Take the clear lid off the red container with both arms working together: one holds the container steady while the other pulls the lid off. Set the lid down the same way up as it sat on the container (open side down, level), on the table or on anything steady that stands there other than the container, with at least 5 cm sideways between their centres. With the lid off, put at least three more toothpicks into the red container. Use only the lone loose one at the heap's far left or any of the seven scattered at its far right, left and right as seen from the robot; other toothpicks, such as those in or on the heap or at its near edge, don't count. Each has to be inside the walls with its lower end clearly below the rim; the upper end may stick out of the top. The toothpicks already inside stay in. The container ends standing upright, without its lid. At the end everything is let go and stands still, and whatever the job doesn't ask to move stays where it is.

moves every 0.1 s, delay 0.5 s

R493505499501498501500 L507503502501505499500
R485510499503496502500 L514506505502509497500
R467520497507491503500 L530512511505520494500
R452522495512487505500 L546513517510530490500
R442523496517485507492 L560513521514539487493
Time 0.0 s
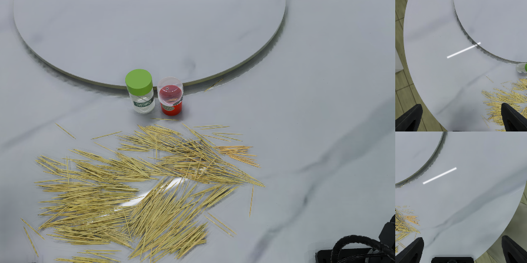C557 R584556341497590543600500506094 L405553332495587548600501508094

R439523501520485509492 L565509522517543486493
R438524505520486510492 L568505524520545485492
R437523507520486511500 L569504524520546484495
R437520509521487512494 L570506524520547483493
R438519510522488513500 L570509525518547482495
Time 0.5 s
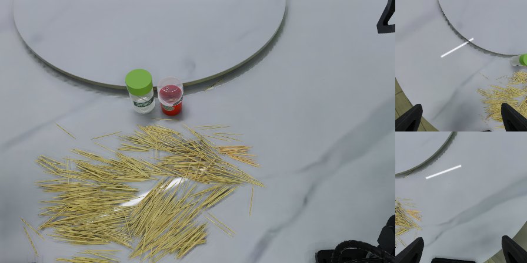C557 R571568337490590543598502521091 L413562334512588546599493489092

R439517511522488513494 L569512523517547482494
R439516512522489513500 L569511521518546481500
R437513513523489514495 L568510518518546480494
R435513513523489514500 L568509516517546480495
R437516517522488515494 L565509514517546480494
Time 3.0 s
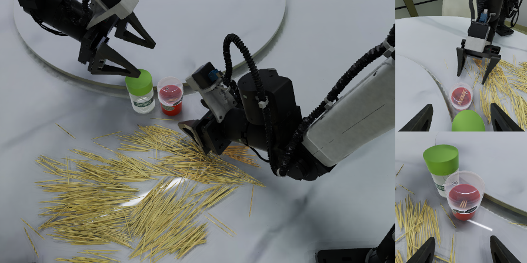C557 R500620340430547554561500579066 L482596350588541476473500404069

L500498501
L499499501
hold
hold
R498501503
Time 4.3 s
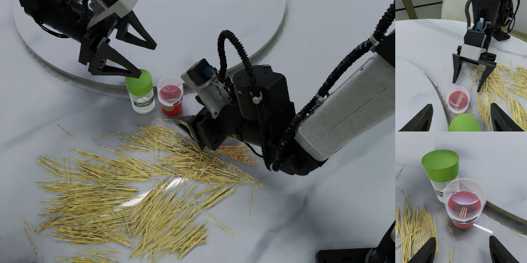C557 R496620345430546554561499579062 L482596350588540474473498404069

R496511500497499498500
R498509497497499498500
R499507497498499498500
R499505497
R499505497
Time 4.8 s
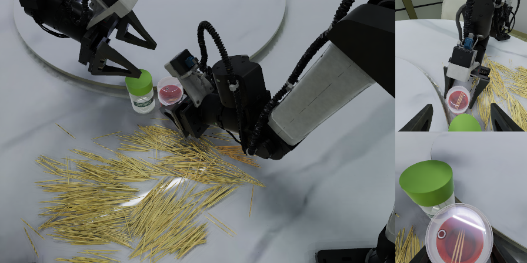C557 R490623351429545554561500580062 L482596350588540474473498404069

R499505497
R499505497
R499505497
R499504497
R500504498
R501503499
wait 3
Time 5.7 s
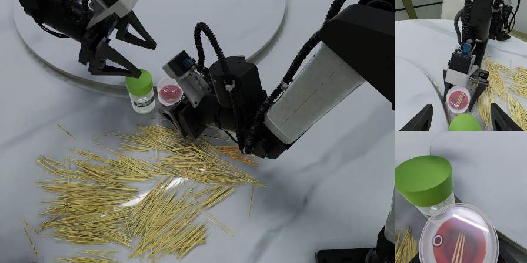C557 R490624350429547553560500580062 L482596350588540474473498404069

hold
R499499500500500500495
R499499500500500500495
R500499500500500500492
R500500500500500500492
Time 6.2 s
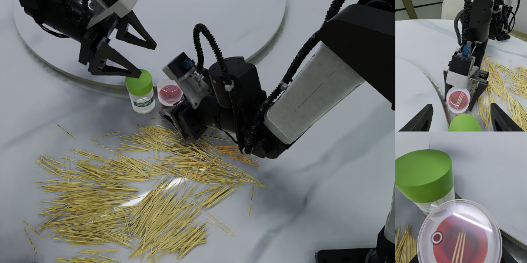C557 R491625350430548553560500580062 L482596350588540474473498404069

R500499500500500500492
R500499500500500500492
R500499500500500500492
R500499500500500500492
R500499500500500500492
R500499500500500501495
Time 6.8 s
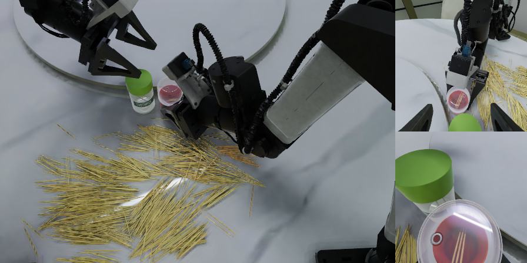C557 R490625350430548553560500580049 L482596350588540474473498404069

R500499500500500500495
R500496500501500501506
R500493500
R500485500502500502500 L502500500
R500478500503500503500 L503500500
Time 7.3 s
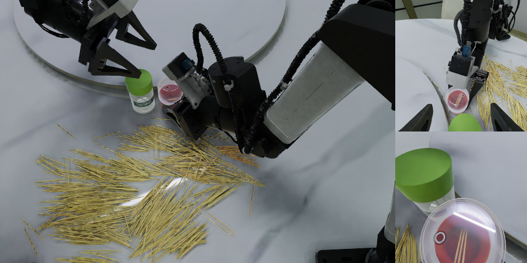C557 R490625350430548553560500580044 L482596350588540474473498404069

R501469500502500503500 L505500501
R502462500502499502500 L508500501
R507464500500492501500 L511500501
R510470499499485499500 L513500501
R516481498499477499500 L514499501
R516489492499470499500 L513499502
R512495486500469500500 L513499502
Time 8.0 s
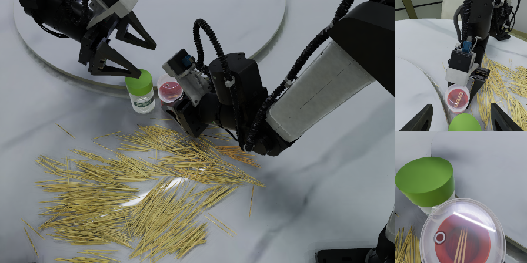C557 R490620350429547552560500580044 L482596350588540474473498404069

R506495484500470501500 L513499502
R500495486501478501500 L511499501
R498497491500485501500 L510498501
R499501493499491501500 L507498501
R501503495498495500500 L505498500
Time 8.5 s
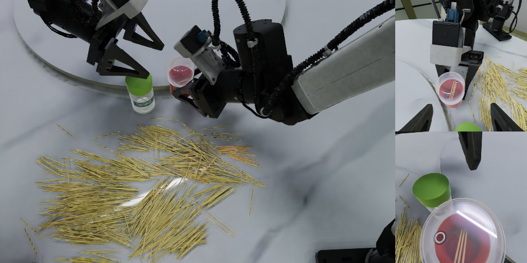C557 R497614352420549535541502591044 L486596350588541474472498404069

R502504497498497500500 L504498500
R502504498 L504498499
R501503499 L504498499
R501503500 L504498499
R501502500 L503498499
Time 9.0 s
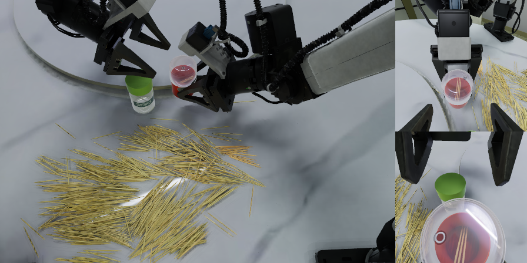C557 R496612350414547521524500597044 L488596350588541474473498404069

L502499498
L501500498
L500501498
hold
hold
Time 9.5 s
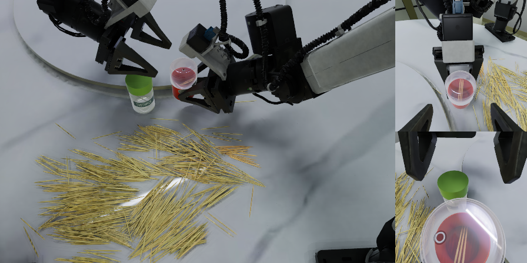C557 R497613349414548519522501597044 L489596351588541475473499404069

hold
hold
R500501500500500500490 L505504499
L510509498
L519516496500500499495
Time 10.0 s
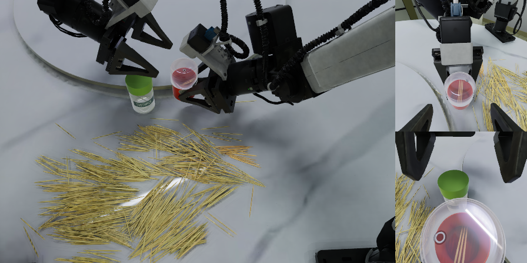C557 R497613349414548519522502598044 L489596350588541475473498404069

L526520496501500499495
L526517499501499499495
L523511503503498499500
R500498502 L516505503
R500498502 L510502505
R500498502 L505499506502499500475
R500498502 L502499506502499500475
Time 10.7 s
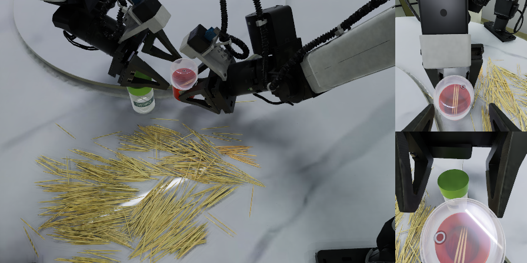C557 R497613349414548518522503598044 L497603347587541473472496404064

R500498503 L501500504501499500486
R501499503 L501500503501499500489
R501499503 L501500503501500500489
R500499503 L500500502500500500489
R500499503 L500496502500498500490
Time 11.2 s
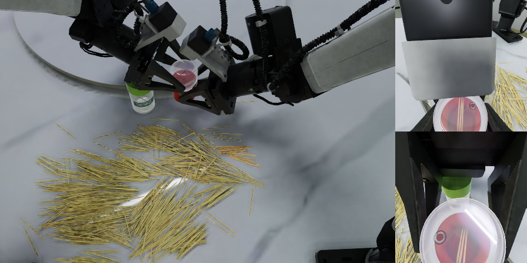C557 R497613348414548517521503598044 L500604347588540475473498404050

R500499502 L500492503501497500490
R500499502 L500486503501492500490
L500482502500488500490
L499481503500479499490
R502503500 L500482504500473498490
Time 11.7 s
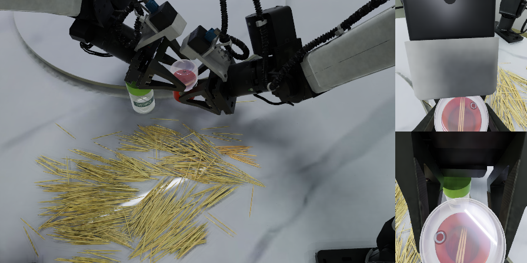C557 R497613349414548517521502598044 L500604347588540475474498404050

R503503500 L500487507499473499490
R501502498 L504489517502475499490
R500501496 L504492522504482499490
R500501496 L502495519504488499490
R500501496 L501496516505493499490
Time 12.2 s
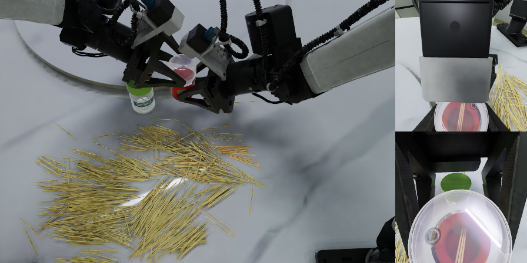C557 R496612350414547519522500598044 L498600345590542490490496401050

R500501497 L501498512505495499490
R500501497 L500499509504497500490
R499500497 L500500508504497500490
R499499498 L500500506504498500490
R499499498 L500500505503499500490
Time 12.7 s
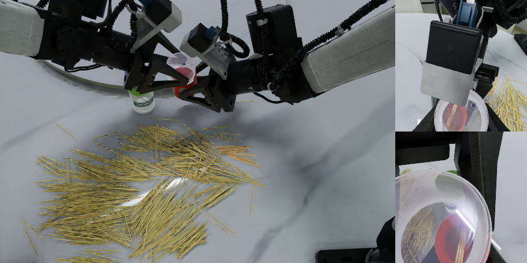C557 R497613350414547520523500597044 L499598347591542506509494401050

R499499498 L500501502
R499499498
R499498498
R499498499
hold
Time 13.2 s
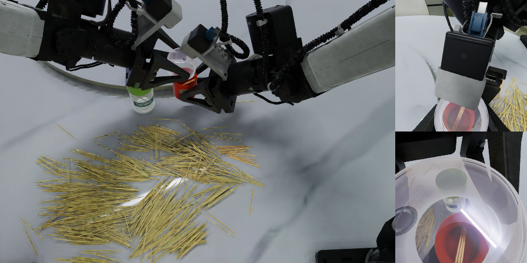C557 R497613350415548519523501597044 L499597349591541510512498401050

hold
hold
hold
R499501500500501500506 L491499499500500500506
R499502500500502500500 L482498497
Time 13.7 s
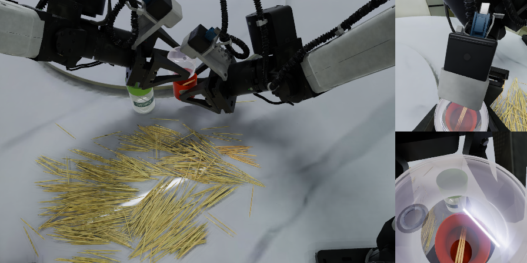C557 R497613349414548519522502597044 L499597349591541510512498401050

R498505500501505500500 L461497492500501500500
R498508501501507500500 L442495488499502500500
R497512500502510500500 L429495483499504499500
R496516499502511499500 L427500476498507499500
R495518500502512499500 L433509468496509498500
R494519502502512499500 L438514464495509497500
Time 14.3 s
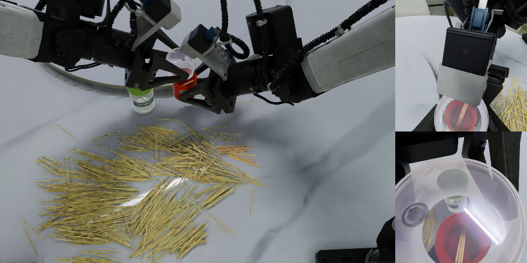C557 R497613349414548519523503597044 L496598349590542511513499401050

R496521504502511499500 L457524466495509496500
R498521505502509499500 L474535471496508495500
R500519507502507499500 L491547476495507494500
R501517507502506499500 L498553479494505494500
R501516505503505499500 L502545488495503494500
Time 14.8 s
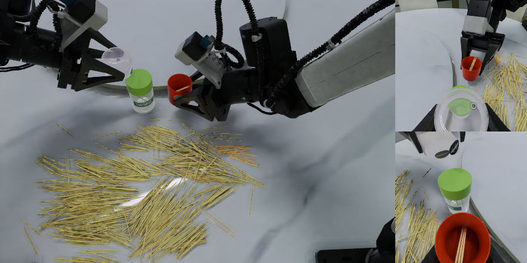C557 R494616347415547525530503595044 L466599347588544515515503401050

R500514505503504499500 L503534499498502494500
R500513504503503499500 L503522504500501494500
R500512504502503499500 L504516503499501494500
R500511504503503499500 L505511502498501494500
R500509504503503499500 L505510501497500494500
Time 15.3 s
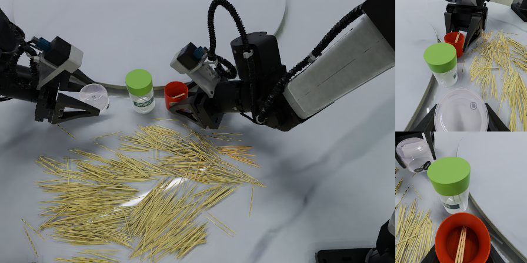C557 R493622348417548529535504594044 L459618340589545507508499400050

R500507504503503499500 L504507500496500494500
R500505504503503499500 L504505499495500494500
R500505504503503499500 L504503496494500494500
R500505504503503499500 L504502495493500494500
R500505504503503499500 L504502494493500495500
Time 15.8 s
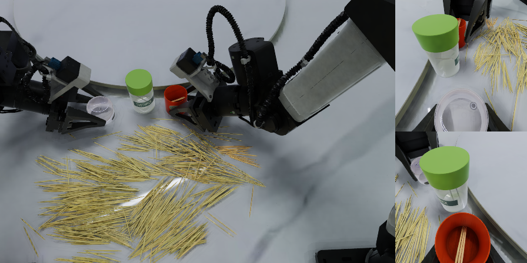C557 R493624348417548529535504594044 L459625342589545509508503400050

R500505503502503499500 L504502493492500495500
R501503502 L504502493492500495500
R501502501 L503502493493500496500
R502502500 L502501495494500497500
R501502498 L501501496496500499500
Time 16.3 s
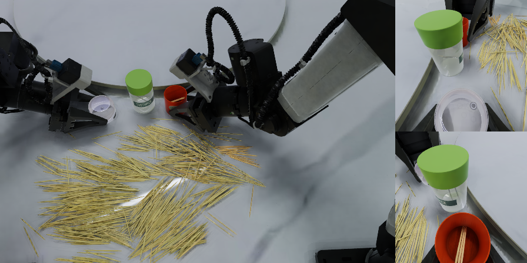C557 R492625349418548530536502593044 L459625344589544510508506401050

R501503497 L500501497497500500500
R501503498 L500501498
R501502498
R501501498
R501501498
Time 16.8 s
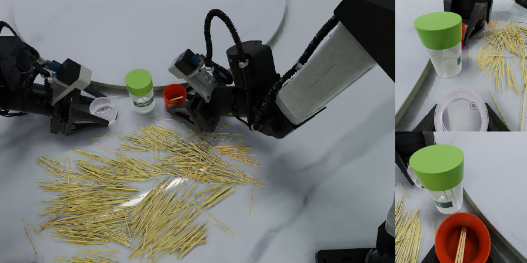C557 R492625350418547533538500593044 L460626343591540508508501400050

hold
hold
R500500499499499500514 L500501500500500501514
R500499499499499500508 L500500501500500501513
R500497499499499500507 L499499501500500501515
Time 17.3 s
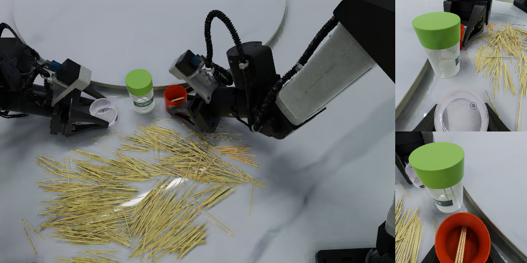C557 R492625350419548533538501593044 L460626342591540507508499400050

R500496499 L499498502501500501507
R500493499500499501500 L499494502503500500505
R500489499501499501500 L499491502504500500500
R503479498503500502506 L498481502508500500500
R505468498505500503505 L496472503511499501500
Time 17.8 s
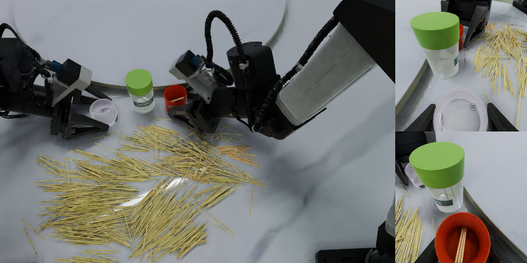C557 R492625350419548533538501593053 L461626342591540507508498400064

R513458495503499502500 L488460503516496501505
R520452494501498501500 L481453501518493501505
R522454492499491496490 L479460499515493501500
R521460490497484492490 L478469501513492501500
R521475486496475487481 L485483500508495501500
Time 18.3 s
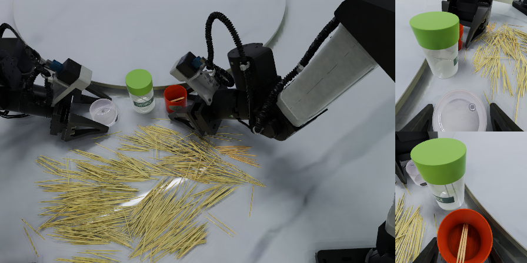C557 R494624348419548533538501593059 L460624342591540507508499400068

R522481482496468486486 L491491497505497501500
R534502473496465486479 L494494499504498501500
R544519463495463486486 L494494499504498501500
R540534461494467489487 L494494499504498501500
R531539464493471491493 L495494499505498501500
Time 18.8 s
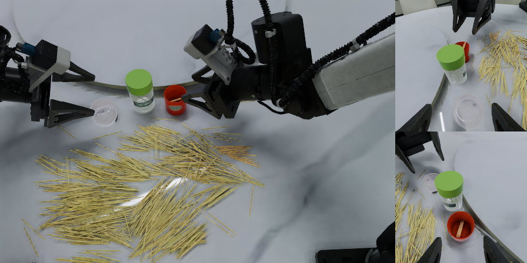C557 R501608349418552525528498596041 L455611342590539519515514402071

R516526471495479497500 L495494500504499500500
R507509482498486501500 L497496501504499500500
R501496491500491503500 L498498502503500500500
R500492495499495504500 L500498501
R500492496498496504500 L500498502
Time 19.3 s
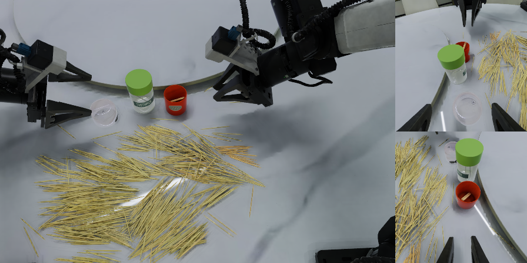C557 R515618342426567496495501600018 L455610342590539520516515402071

R500492496497497504500 L500498502
R500492496497498504500 L500499502
R500492496496498503500 L500499502
R500493497497499503500
R499495498497499502500
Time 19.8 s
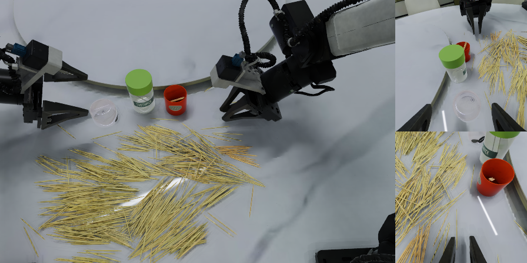C557 R516621340427568491487499599017 L454610341589539521516515403071

R500498497
hold
hold
hold
hold
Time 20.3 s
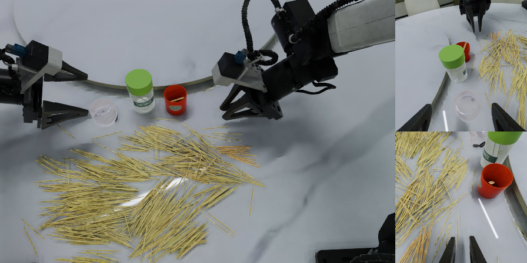C557 R516619339425565488485501599017 L454610341589539521516516403071

hold
R500504501 L499499500499496500500
R501507501 L498499499499491499500
R501513500 L496499497496481499495
R502518500 L493501496493472498495
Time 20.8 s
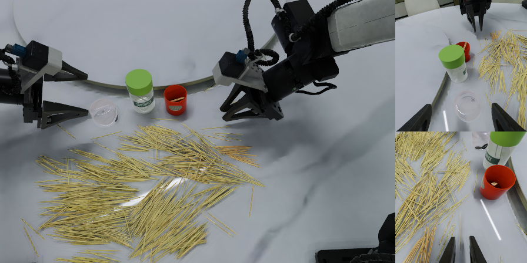C557 R516619338425565487485502599017 L454610341589539521516517403071

R501520499 L490500501492465498492
R502520498 L488498508492460498495
R501519497 L487495512493457498493
R501517498 L487494512494456497495
R501515498 L485494512494454496492
R501513498 L481495511493453496494
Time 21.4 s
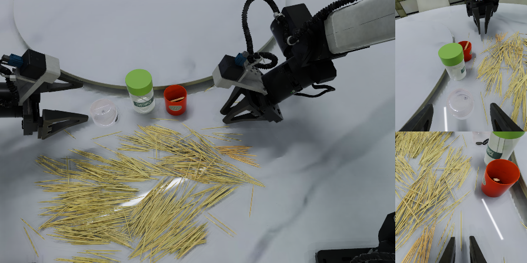C557 R516622339425565487485503599017 L453610337584540537535513407066

R501510497 L478496510493451496493
R501508497 L475497508493450496495
R501507496 L472503504492449496492
R502507496 L468509501490447496494
R502507495 L465512498489446497493
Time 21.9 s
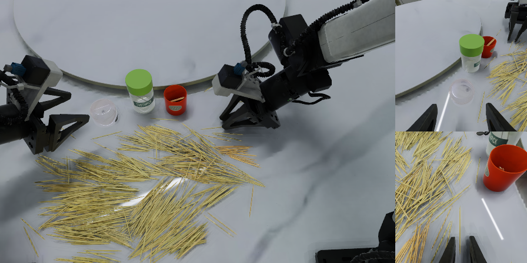C557 R516627339425565487485503599017 L451610335560545566572505431056

R502507495 L463509497490445498495
R502506496 L465501500494445498492
R502506496 L467497502496446499494
R503506496 L469503499496447500493
R503506497499500497500 L471505496497448501495
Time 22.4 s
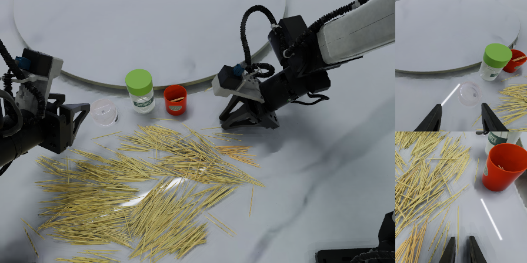C557 R516627339424564487485502599017 L450610334526551582595499470046

R503506497499500496500 L474506493498449502493
R503506497499500496500 L475506491499450503495
R503506497499500496500 L476505489499452504493
R504505498499500497500 L476505486499454505495
R504505498499500497500 L478507486500462506495
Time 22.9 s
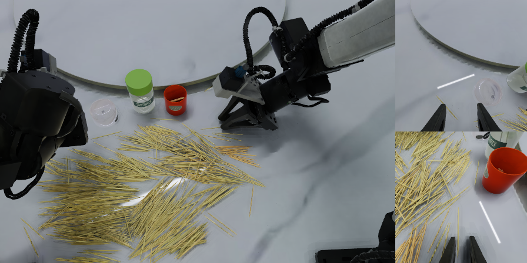C557 R515627339423562488485500599017 L445612335480563575596498528035

R503505498499500497500 L480509485500469508500
R503505497499500497500 L482508487501480509500
R503505497499500497500 L486506490501488509500
R503505498499501497500 L489501493502494509500
R503505498499501497500 L491498495501497509500
